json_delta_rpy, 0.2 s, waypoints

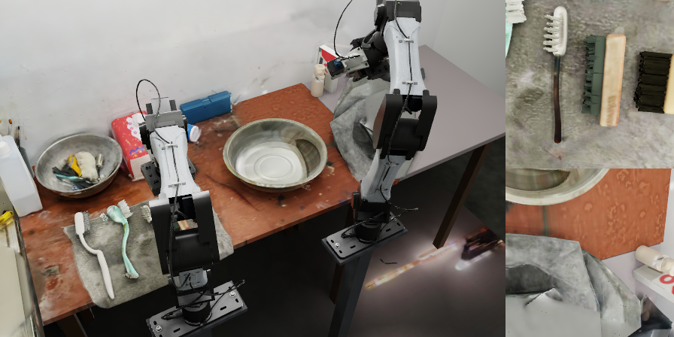R 253 -330 309, 48 5 -87, 87 -4 48, 21. L 230 188 182, 29 1 -96, 6 -100 0, 51. Camera -526 374 1007, 62 -33 -71, -47 -88 0

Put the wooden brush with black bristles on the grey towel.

{"right": {"rotation": {"roll": 0.1, "pitch": -0.1, "yaw": 0.0}}, "left": {"position": {"x": -4.9, "y": 39.2, "z": 66.0}, "rotation": {"roll": 0.5, "pitch": -5.8, "yaw": -3.5}, "grip": 0.57}}
